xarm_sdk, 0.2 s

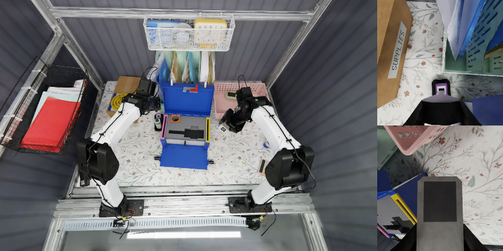R 362 -203 143, 12 34 -93, -55 -76 -35, 50. L 492 167 156, 57 -1 -82, 3 -100 4, 42. Camera 1 1 850, 46 -2 -89, -3 -100 1
right.set_servo_cartesian([361.8, -202.8, 142.7, -159.6, 5.2, -33.6])
right.set_gripper_position(462)
left.set_servo_cartesian([491.6, 166.9, 156.0, 177.5, -35.0, 3.1])
left.set_gripper_position(384)

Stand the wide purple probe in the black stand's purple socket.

right.set_servo_cartesian([361.8, -202.8, 142.7, -159.5, 5.2, -33.5])
right.set_gripper_position(83)
left.set_servo_cartesian([491.0, 165.7, 131.3, 177.7, -33.0, 4.0])
left.set_gripper_position(0)
